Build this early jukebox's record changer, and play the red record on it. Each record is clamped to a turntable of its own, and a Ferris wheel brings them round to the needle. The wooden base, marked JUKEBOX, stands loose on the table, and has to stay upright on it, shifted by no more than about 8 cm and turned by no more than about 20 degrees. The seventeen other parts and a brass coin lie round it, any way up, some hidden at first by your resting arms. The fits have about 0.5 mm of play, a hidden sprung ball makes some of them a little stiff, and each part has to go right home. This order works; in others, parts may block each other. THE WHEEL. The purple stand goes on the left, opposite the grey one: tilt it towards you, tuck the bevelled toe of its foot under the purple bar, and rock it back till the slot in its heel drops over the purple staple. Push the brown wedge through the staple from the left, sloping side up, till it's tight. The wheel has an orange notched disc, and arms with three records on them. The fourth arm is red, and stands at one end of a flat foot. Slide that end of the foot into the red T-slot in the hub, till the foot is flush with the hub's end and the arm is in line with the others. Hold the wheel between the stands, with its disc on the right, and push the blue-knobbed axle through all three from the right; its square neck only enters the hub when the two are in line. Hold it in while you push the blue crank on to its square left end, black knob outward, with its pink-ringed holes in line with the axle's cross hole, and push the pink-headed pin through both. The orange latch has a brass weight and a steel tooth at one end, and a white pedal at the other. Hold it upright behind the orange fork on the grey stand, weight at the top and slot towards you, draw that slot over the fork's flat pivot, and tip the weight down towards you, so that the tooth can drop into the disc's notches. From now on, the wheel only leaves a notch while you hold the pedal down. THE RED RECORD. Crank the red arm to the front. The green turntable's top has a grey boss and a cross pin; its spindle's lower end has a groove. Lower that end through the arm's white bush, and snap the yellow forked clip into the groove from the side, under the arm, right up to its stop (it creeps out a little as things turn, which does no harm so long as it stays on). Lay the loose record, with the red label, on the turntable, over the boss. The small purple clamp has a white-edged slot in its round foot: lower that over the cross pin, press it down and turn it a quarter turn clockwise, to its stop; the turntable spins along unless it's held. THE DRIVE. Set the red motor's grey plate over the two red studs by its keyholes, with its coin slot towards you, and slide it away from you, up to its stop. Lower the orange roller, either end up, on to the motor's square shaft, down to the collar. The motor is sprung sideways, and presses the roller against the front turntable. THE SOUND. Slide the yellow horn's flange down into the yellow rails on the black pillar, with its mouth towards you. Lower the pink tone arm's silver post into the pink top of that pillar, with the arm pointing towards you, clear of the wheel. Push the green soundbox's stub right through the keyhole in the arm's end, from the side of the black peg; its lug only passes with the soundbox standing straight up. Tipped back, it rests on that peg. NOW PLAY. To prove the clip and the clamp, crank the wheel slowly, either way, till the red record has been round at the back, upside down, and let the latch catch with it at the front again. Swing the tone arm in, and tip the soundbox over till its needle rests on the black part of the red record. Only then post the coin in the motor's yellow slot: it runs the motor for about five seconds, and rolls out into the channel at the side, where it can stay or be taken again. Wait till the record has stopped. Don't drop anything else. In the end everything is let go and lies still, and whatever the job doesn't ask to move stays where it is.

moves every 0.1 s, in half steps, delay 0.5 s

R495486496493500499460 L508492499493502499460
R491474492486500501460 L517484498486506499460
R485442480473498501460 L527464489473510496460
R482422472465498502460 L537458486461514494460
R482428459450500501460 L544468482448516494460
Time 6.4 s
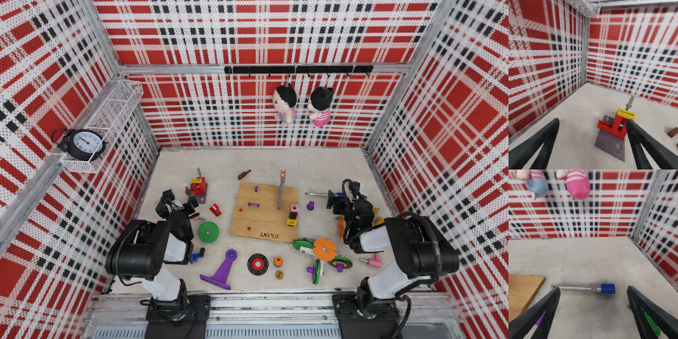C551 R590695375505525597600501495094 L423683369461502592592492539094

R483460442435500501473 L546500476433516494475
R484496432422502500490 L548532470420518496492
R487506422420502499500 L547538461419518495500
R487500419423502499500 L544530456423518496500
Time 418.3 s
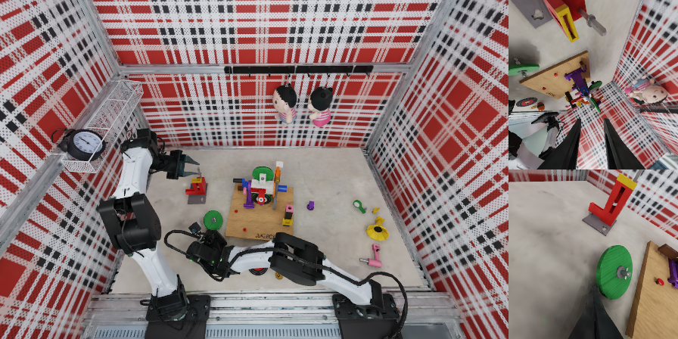C551 R454718344470547583582468547000 L447665382569565532512446584033

L500496500
L500496500
R499494494 L495506493510504503500
R500490490 L493516486517506504500
R501484486 L489532473532514508500
R505482481 L487534469550520515500
R511484483 L481534469563524518500
R517488480 L476534475570524519500
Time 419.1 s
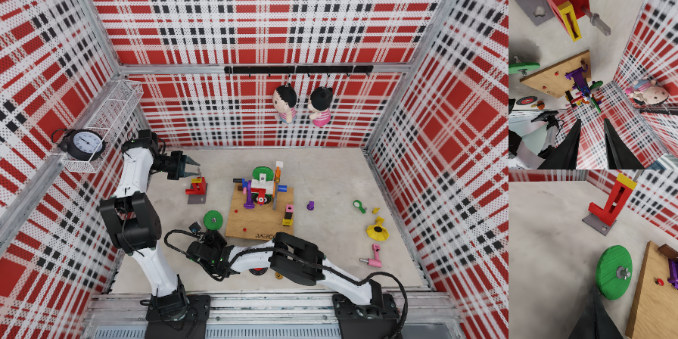C551 R454718344470547583582468547000 L448666382570565531511448584033

R525490479501500493500 L475536480573526521500
R532490480499500492500 L477540481575526523500
R541478482499502492500 L477538481575528523500
R545466483499502492500 L477538481575528523500
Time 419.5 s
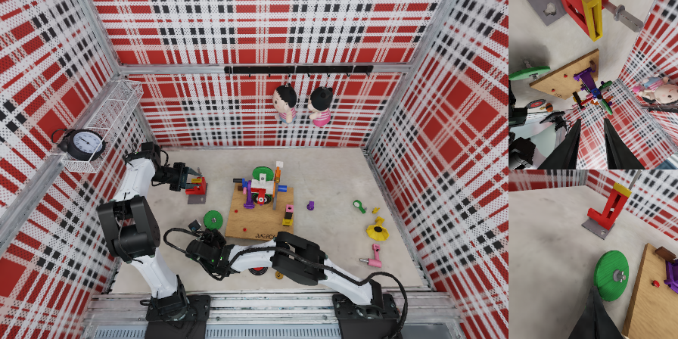C551 R454715344469546583583470547000 L449674374571564530517443581033

R561460486498502493530 L477532484575528523500
R575462487497504495530 L479530485570526522500
R571478489495504493521 L482518493562522520500
R574488489493504496500 L484514494557520519500
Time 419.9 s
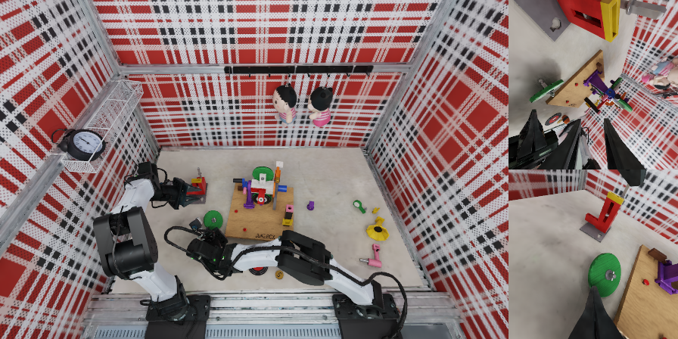C551 R456710343469546583583471547000 L447684366572559537528427562033

R582496492491504495500 L485514493556520517500
R594502492488506495500 L485518487556520517500
R571502496490504497500 L485510493545516514500
R568500494491504498500 L485514493543514514500
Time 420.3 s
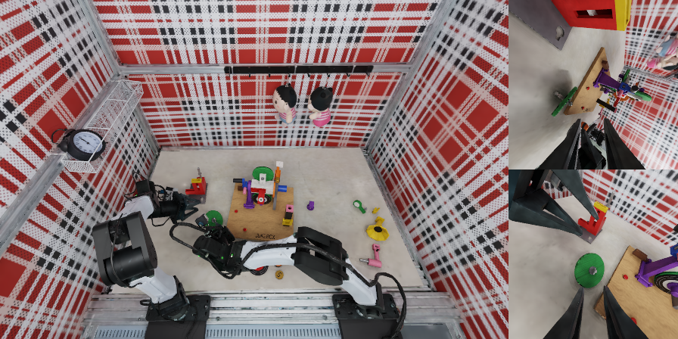C551 R464700341469546583584471547029 L446694359573554543538417540033

R573504490490504497500 L485520490543516514500
R590506489487504494500 L487532481543516514500
R572506492488504495500 L489526485537514512500
R573502493490504497500 L489526485537514512500
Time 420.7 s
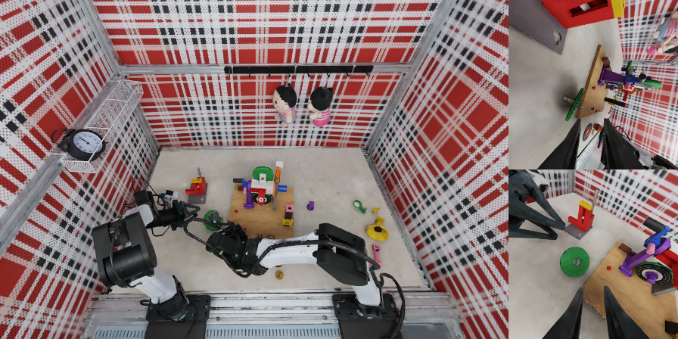C551 R476695340470548583585474546030 L445698356574549546545413520033

R576506490488504495500 L489526485541516513500
R593510488485504493500 L488534480544516513500
R573510490488504493500 L491526482535514511500
R573508490487504494500 L494512492529510509500
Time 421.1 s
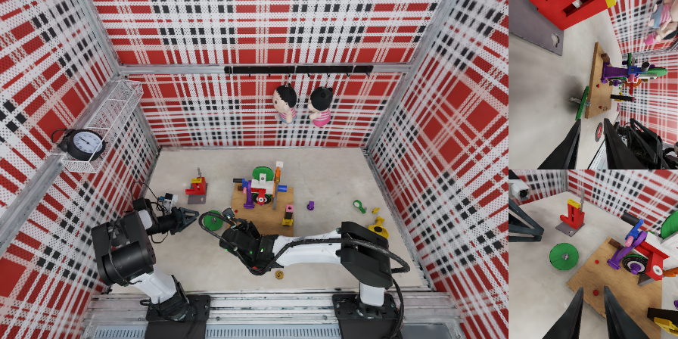C551 R486690340471550581587477545030 L444702353575545549549413504033

R575514487485502493500 L493498502522506508500
R592516485484504492500 L495496503516502503500
R574516489486502491500 L493498502512500502500
R571512489486502491500 L493498502509500502500
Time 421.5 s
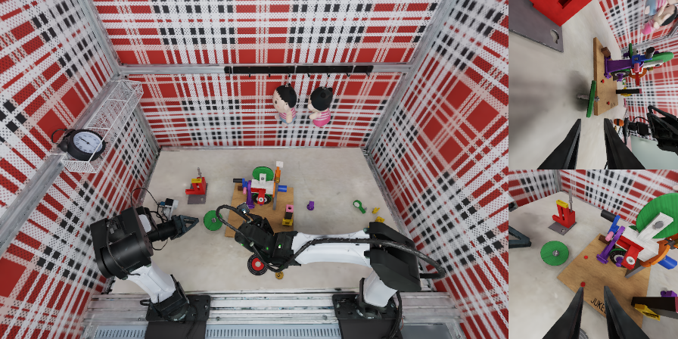C551 R498685340471552580588482543030 L443707349576541549552415489033

R575518487485502490500 L495500503507500501500
R591516487483502489500
R573518487486502489500
R570518485485502490500
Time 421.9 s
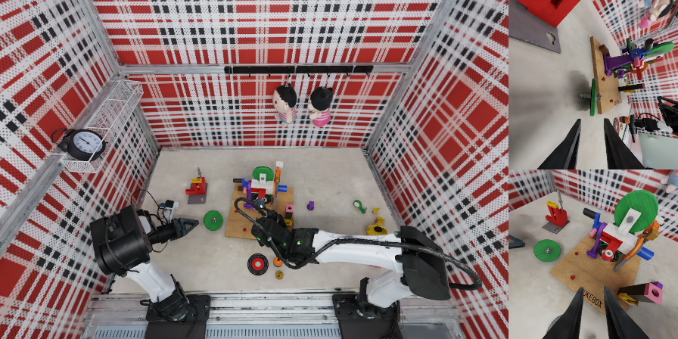C551 R509680340472555579590486542030 L443708349577539550554418481033

R574522483483500489500
R591522484482502488500
R571520486485500487500
R567520485485498487500
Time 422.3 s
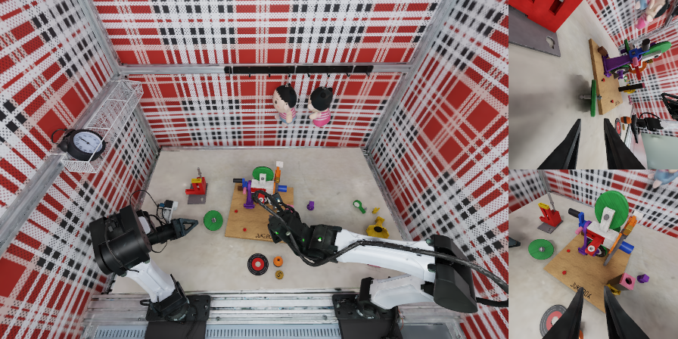C551 R520675339472556578591490540030 L442708349577538551555419478033

R569526482481496485500
R585520485480498486500
R565520484482496488500
R562522481482496488500
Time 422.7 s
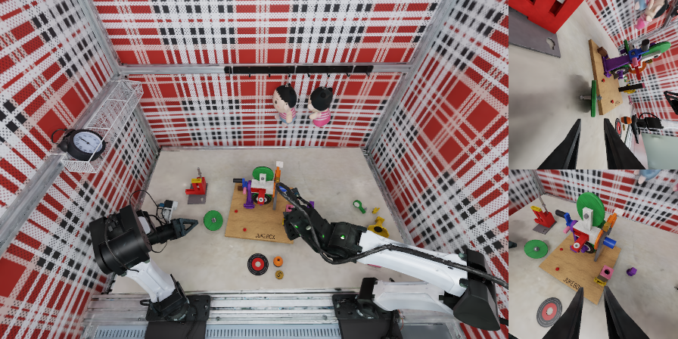C551 R532671339473558577593495537030 L442708349577538552555419477033

R562522481479494488500
R571512483480496489500
R557508485482494490500
R540504483484490492500
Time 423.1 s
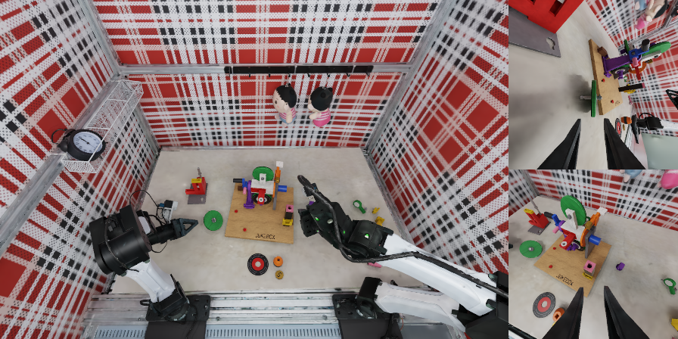C551 R544667339474560576594498534030 L442708349577538552555419477033

R531506484485490493500
R530506486485490493500
R524504486487490494500
R516504490488490495500
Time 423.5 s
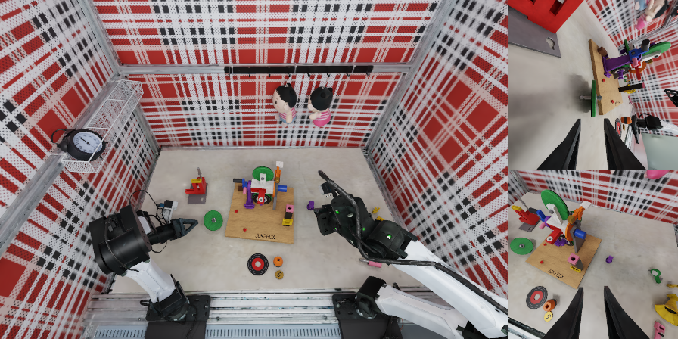C551 R556666338477564574595499531030 L442708349577538552555419477033

R510508490488490495500
R508510491490492497500
R506506492490492497500
R507504495491494498500
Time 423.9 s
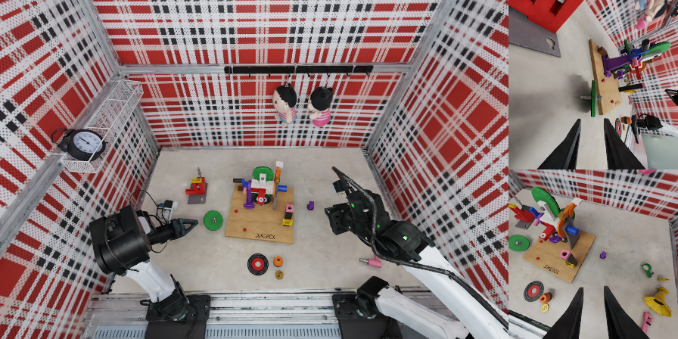C551 R563664337478566571595499530030 L442708349577538552555419478033

R508504496491494498500
R504506495491494498500
R498510496491492498500
R493510496493492496500
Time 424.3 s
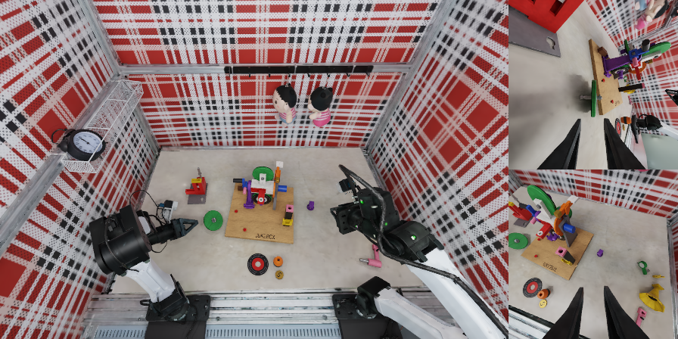C551 R567663336478568570595500530030 L442708349577538552554419478033

R491510498493494496500
R493510499494494498500
R493508499494496498500
R494508501494496498500
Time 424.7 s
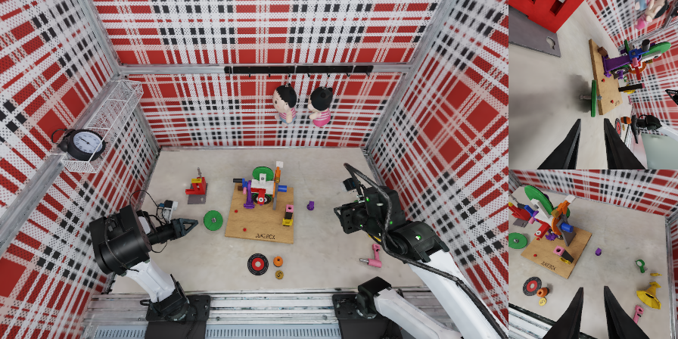C551 R569662336478569569595501530030 L442708349577538552554419478033

R496506499
R497504500
R498504499
hold
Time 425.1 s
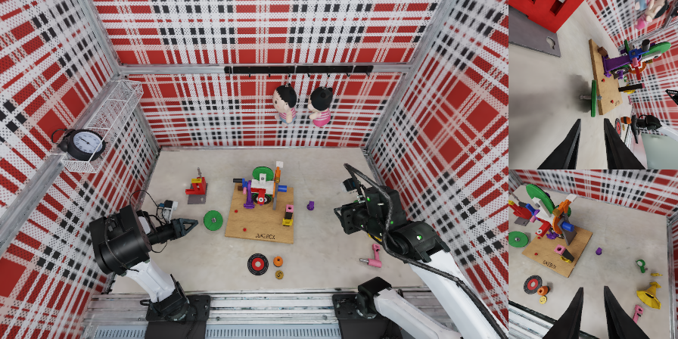C551 R569662335477569569595501531030 L442708349577538552554419478033

hold
hold
L515508510
L527514517499502502500
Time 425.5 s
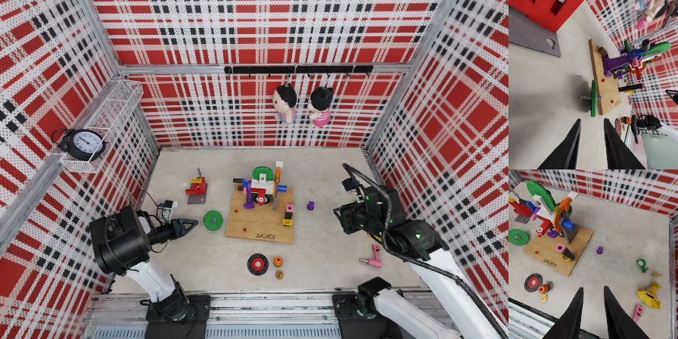C551 R569662335477570567595501532030 L442708349577538552554419478033

L532516524
L529512531505502504500
L517510532506500505500
L513510529505498507500
L508506528505498507500
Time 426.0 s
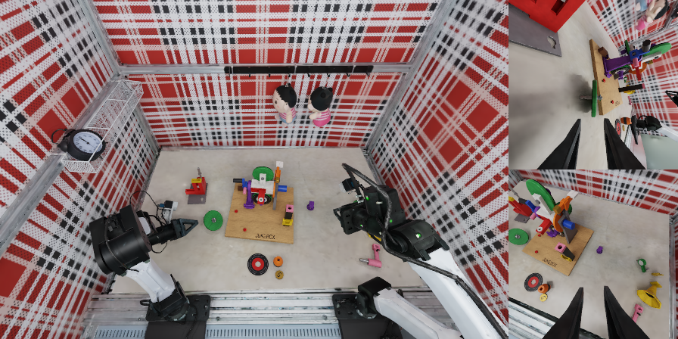C551 R569662335477571567595501532030 L443709349577538552553418480033

L509506523505498507500
L509506523505498507500
L511508522505500507500
L511508522505500507500
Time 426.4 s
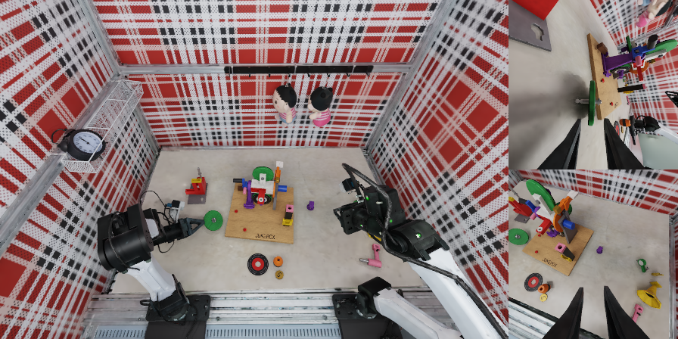C551 R569662335477571567595501532030 L448711351579537550552417479033

L506504521506500508500
L503502515506498508500
L500500513506498508500
L498502512505498507500
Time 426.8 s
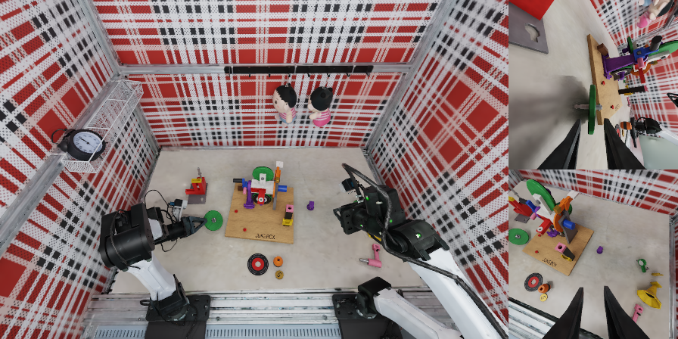C551 R569662335477571567595501533030 L450712353578537550552417480033

L498500512505500507500
L498500512505500507500
L500500510505500507500
L498498509505500504500
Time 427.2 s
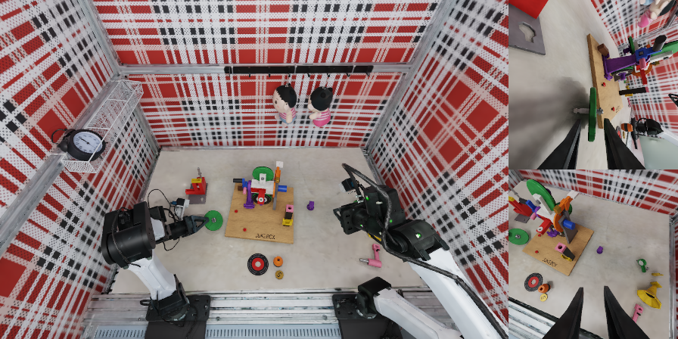C551 R569662335477571567595501533030 L451713354578537550552417480033

L498498506
L499498504
hold
L499498502500500500467
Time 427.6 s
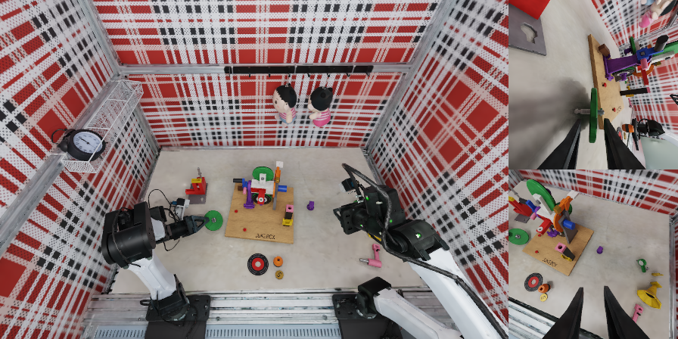C551 R569662335477571567595501533030 L451713354578537551553418479033

L500498500500500500467
L500498500500500500487
L500500500500500500492
L500500500500500500492
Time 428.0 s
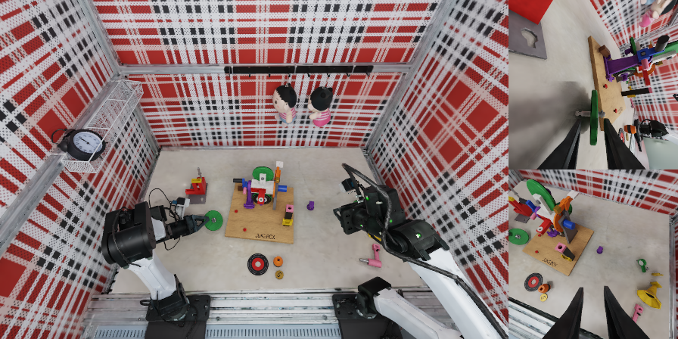C551 R569662335477571567595501533030 L451713355577538551554419478033

L500500500500500500492
hold
hold
hold
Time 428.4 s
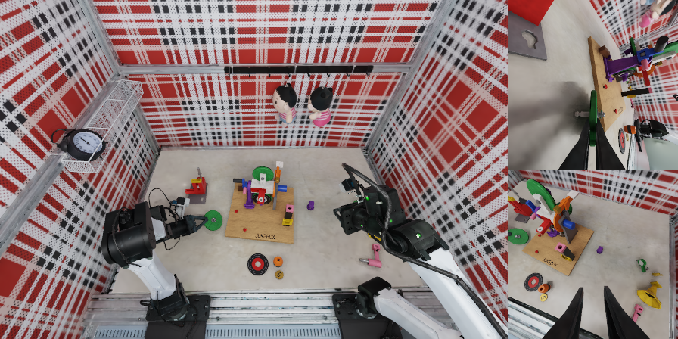C551 R569662335477571567595501533030 L451713355577538551554419478009

hold
L500496500
L500490500
L500482500
L500474500
L500466500
L502460501
L510452500502502494492
L520444498501500486492
L535426498502500476492
L546410494502500466492
L563388490504502454492
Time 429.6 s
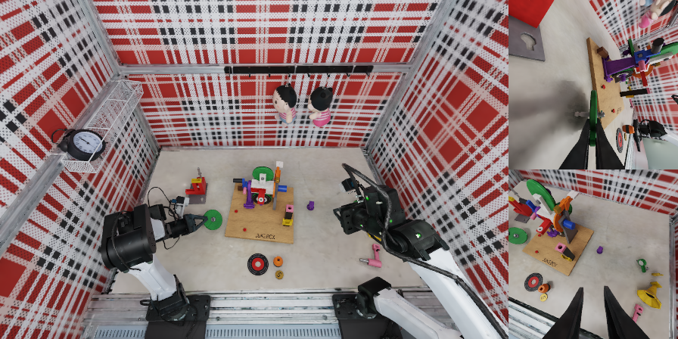C551 R569662335477571567595501533030 L451710355577538551555419479009

L572372492506502448492
L588370503502504447492
L599372515496506448492
L595396526493506458492
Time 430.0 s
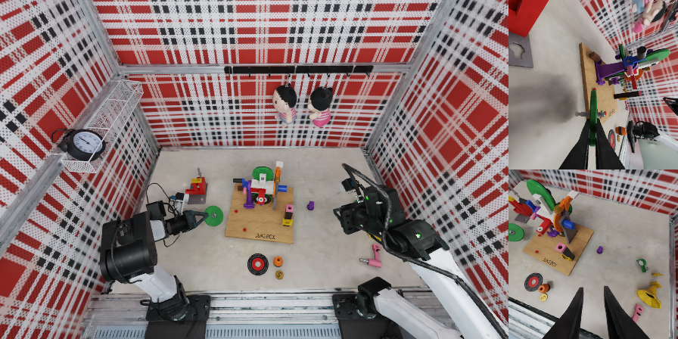C551 R569662335477571567595501533030 L454703356578535552551417479009

L584424533488502467492
L574446543484498472492
L552456540491496480492
L549462538491496482492
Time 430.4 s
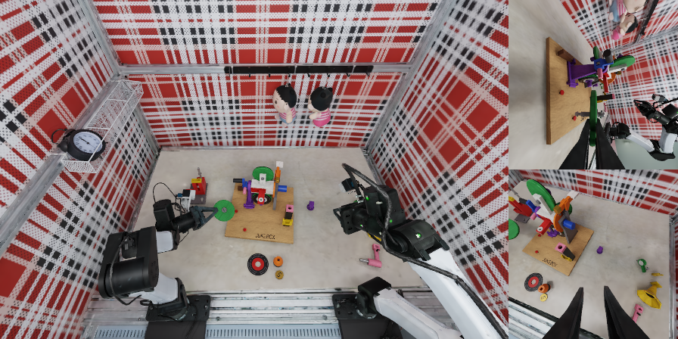C551 R569662335477571567595501533030 L467689354585518550531407481009

L546466535493496484492
L549468535494498485492
L544472528496498486492
L532472527497496487492
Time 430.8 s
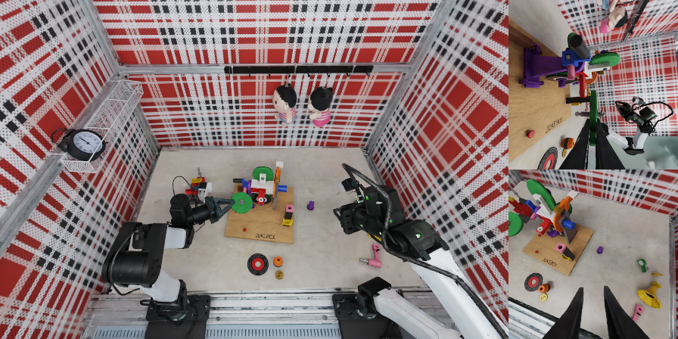C551 R569662335477571567595501533030 L483681357590509543515402489009

L521474522500496490492
L515480520504496493492
L512486517505498494492
L514492514505498494492
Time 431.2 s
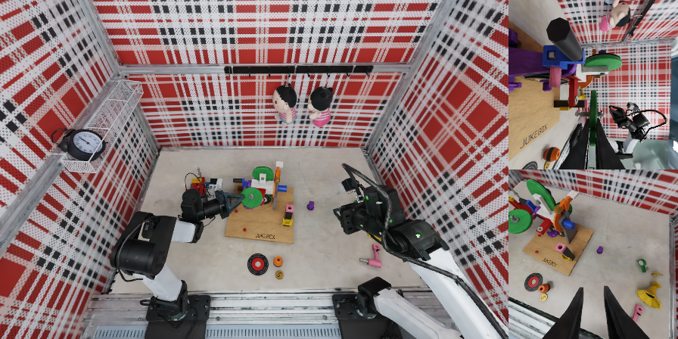C551 R569662335477571567595501533030 L492679361591506541508400497009

L515492513506498492492
L515488513508498494492
L513486513509498492492
L507480514511498493492
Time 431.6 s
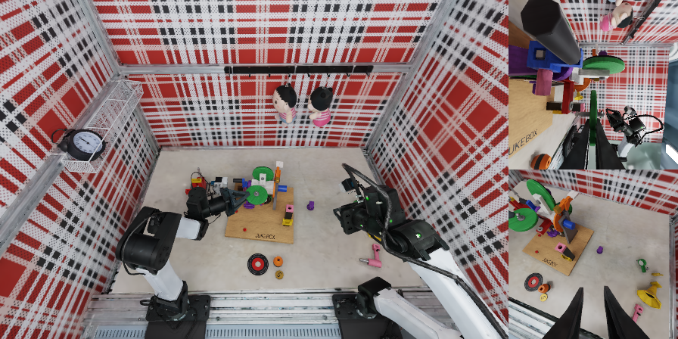C551 R569662335477571567595501533030 L496678363591505541505400502009

L504478511511498493492
L502476510511498496492
L501476508511498496492
L501478508511498496492
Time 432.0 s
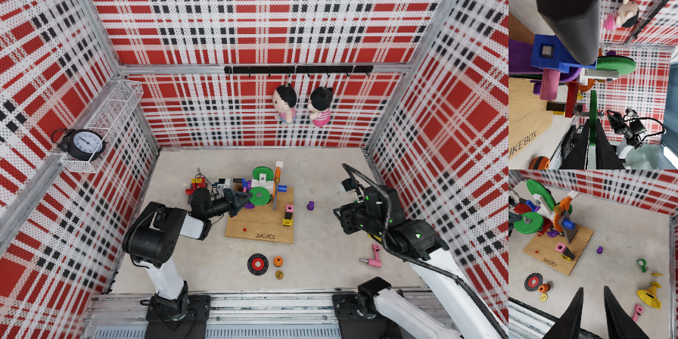C551 R569662335477571567595501533030 L498681363591505540504400505009

L502480507511498496492
L501482506510498498492
L500488503507498498492
L500496503
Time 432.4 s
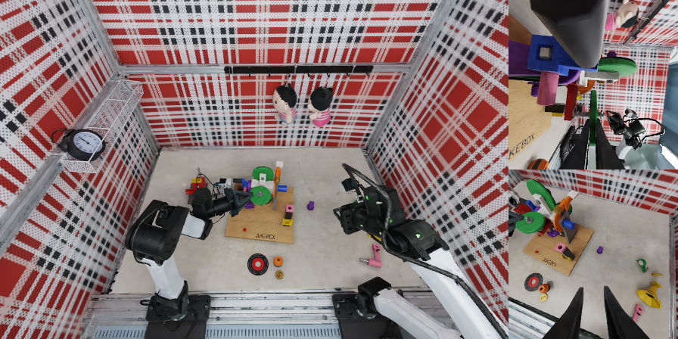C551 R569662335477571567595501533030 L499681364592505540503400505009

hold
hold
hold
hold
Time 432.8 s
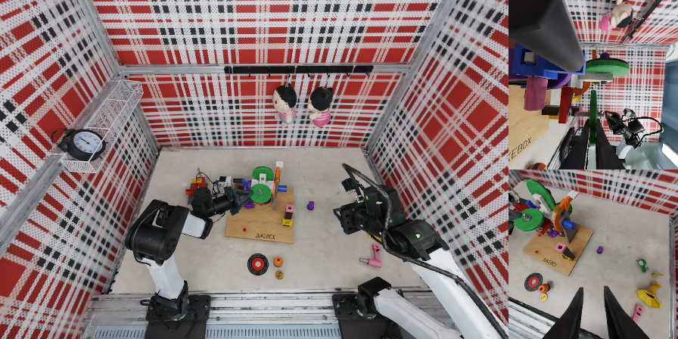C551 R569662335477571567595501533030 L499679365591502541501400501009

hold
L501504498
L501504498500502500492
L501508498
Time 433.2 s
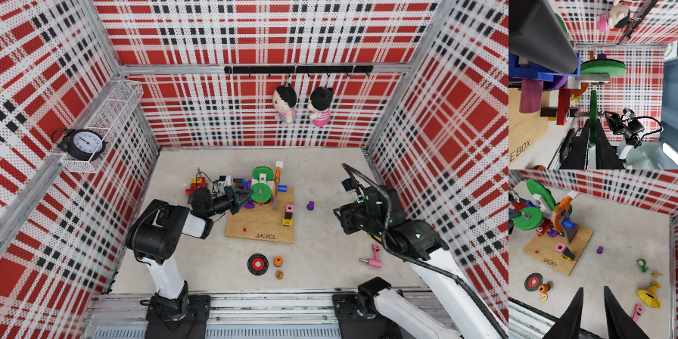C551 R569662335477571567595501533030 L499678365591501541501400500009

L500510500501504498492
L501508498
L500508497501506498492
L500504497504506498492
L500504497504508498492
L501502496504506498492
L499498494
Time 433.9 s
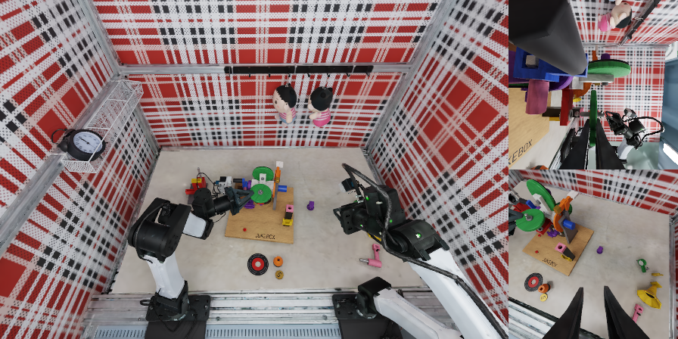C551 R569662335477571567595501533030 L499680365591501541501400500009

L499498494
L498498496
L498500496
L498502496
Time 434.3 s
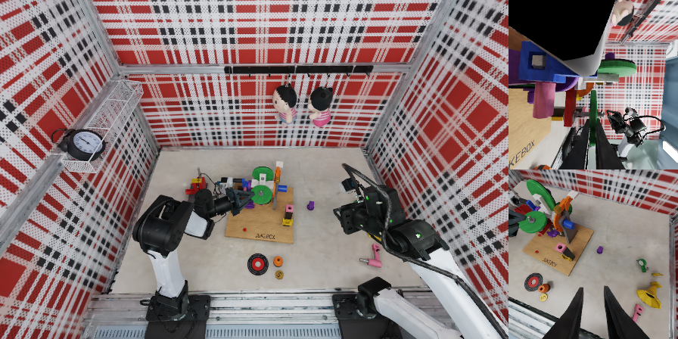C551 R569662335477571567595501533030 L500682365592500539500400500009

L498502496
L498502496
L500504497
hold
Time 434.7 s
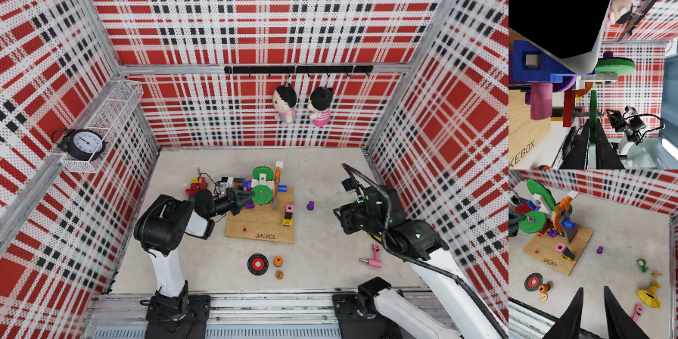C551 R569662335477571567595501533030 L500681365592499538500400498009

hold
L498502499
L497502497
L497502497
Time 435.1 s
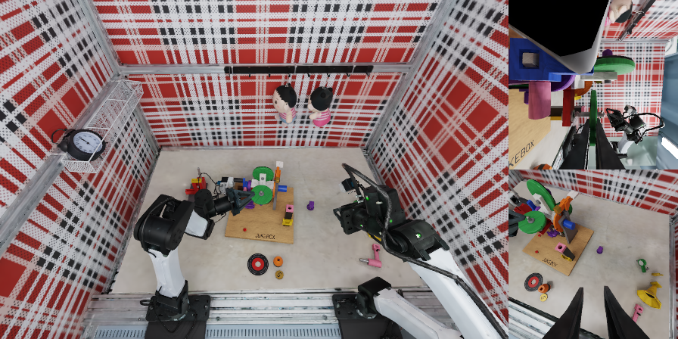C551 R569662335477571567595501533030 L500681365593499537500400498009

hold
hold
hold
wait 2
L498504499
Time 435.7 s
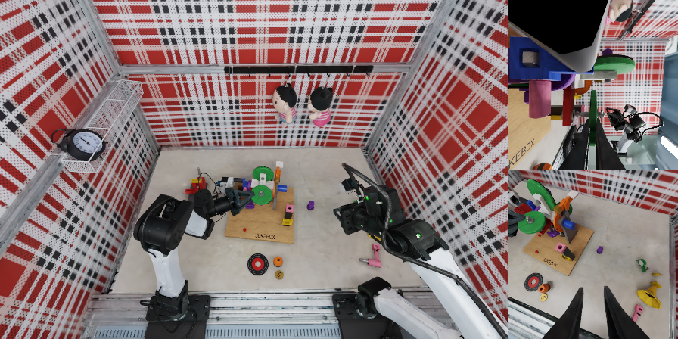C551 R569662335477571567595501533030 L500681364593499537500400498009

hold
L499504502
L499506502
L500508503
L500510503
L500510503
L500510503
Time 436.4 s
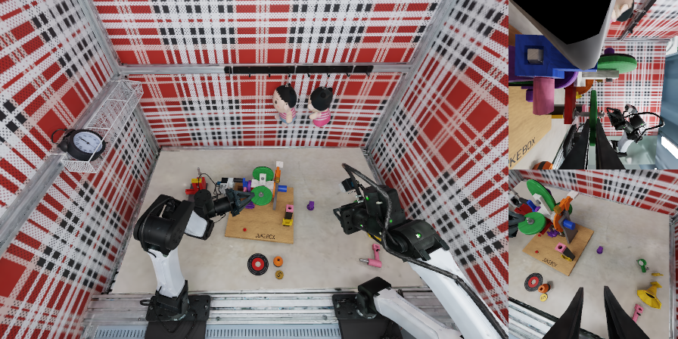C551 R569662335477571567595501533030 L500682364593499537500400499009

L499510502
L499510502
L499508502
L499508502
L499508502
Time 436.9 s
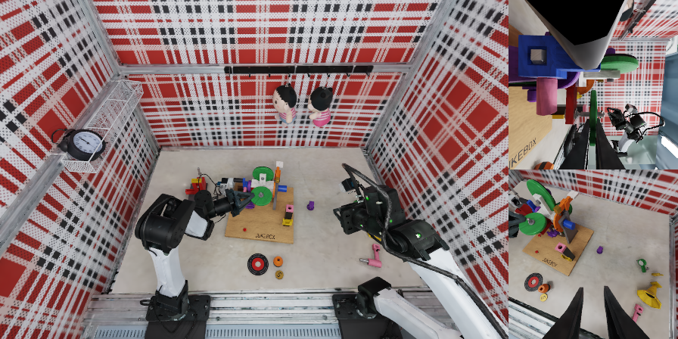C551 R569662335477571567595501533030 L500682364593499537500400498009

L499506502
L500506500
L500506500
L500504500
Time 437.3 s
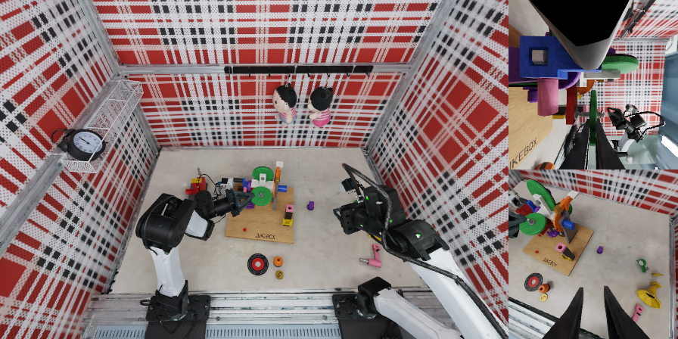C551 R569662335477571567595501533030 L500683364593499537499400497009

L500508500
L500512500
L502520501
L502520501
L503512500
L503504500
L501500498507500498492
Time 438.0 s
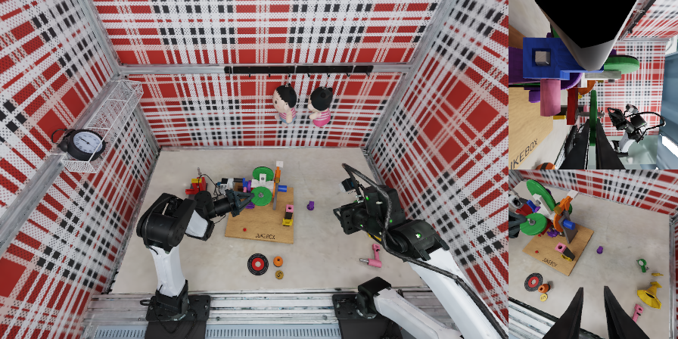C551 R569662335477571567595501533030 L500684364593499537500400498009

L501502498
L503504500
hold
hold
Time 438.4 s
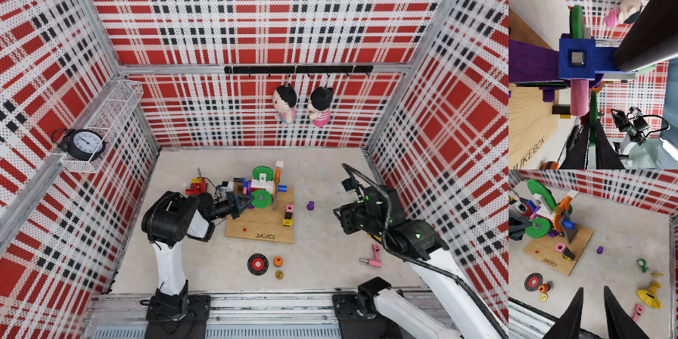C551 R569662335477571567595501533030 L500688364593501537501400501009

hold
hold
L502502501499500502514
L502502501499500502512
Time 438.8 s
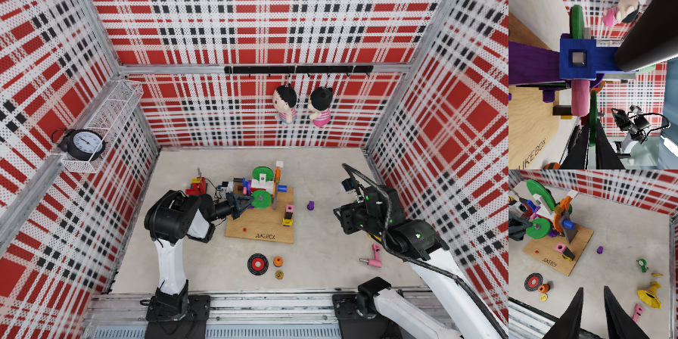C551 R569662335477571567595501533030 L500689364593499537500400498009

L502502501499500502510
hold
hold
L499496502
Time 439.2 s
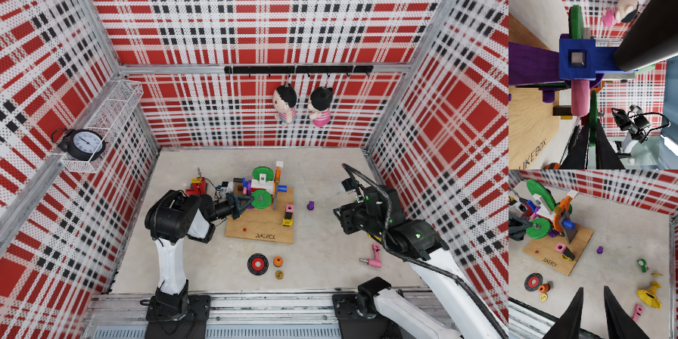C551 R569662335477571567595501533030 L500689364593499537500400498009

L499496502
L499494502
L500494500
L500494500
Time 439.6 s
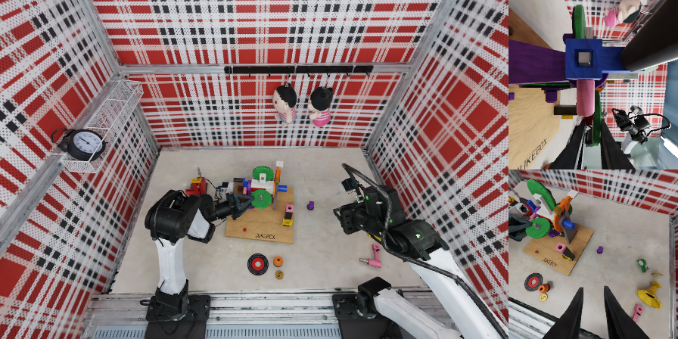C551 R569662335477571567595501533030 L500690364593500537500400500020

L500494500
L500494500
L500494500
L502494501
R516512508498504499512 L482496493498500499500
R531526515496506499512 L463496485494500501500
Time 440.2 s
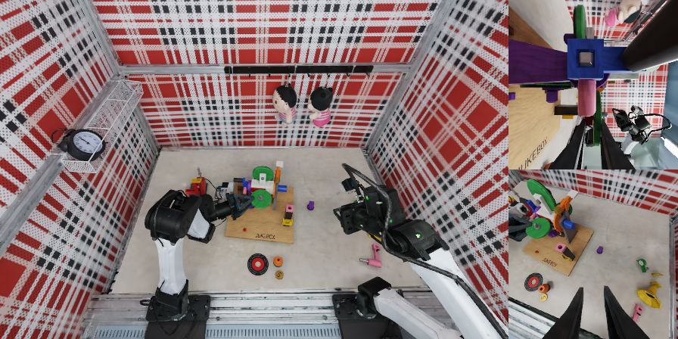C551 R569662335477571567595501533030 L500690364593500537500400500020

R552542525493510499507 L454498480492502501500
R561558527491508498500 L453496479492502501500
R558564524488504498500 L461500478490504500500
R553562523490500500500 L477504478490504500500
R552558525492500501500 L490504484493504499500
